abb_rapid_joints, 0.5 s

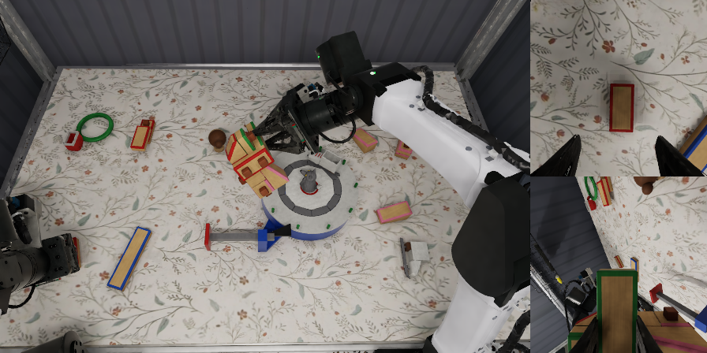R joints 23 112 96 -45 -53 53, 369 -5 197, -4 85 -52, -30 -51 -81, 31. L joints 21 50 29 -43 0 4, 192 380 71, 41 16 -90, 31 -95 -3, 68. Camera 3 4 709, 49 -2 -87, -1 -100 2
T_ROB_R: MoveAbsJ [23.0,112.4,96.0,-45.0,-53.1,53.3], vmax, fine, tool0;
T_ROB_R: g_MoveTo 30.9;
T_ROB_L: MoveAbsJ [21.3,50.4,29.3,-43.3,-0.3,3.7], vmax, fine, tool0;
T_ROB_L: g_MoveTo 67.8;

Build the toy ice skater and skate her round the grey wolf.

T_ROB_R: MoveAbsJ [22.2,112.3,97.5,-46.5,-56.9,53.8], vmax, fine, tool0;
T_ROB_R: g_MoveTo 0.0;
T_ROB_L: MoveAbsJ [21.4,50.8,28.1,-44.8,1.1,3.2], vmax, fine, tool0;
T_ROB_L: g_MoveTo 67.7;
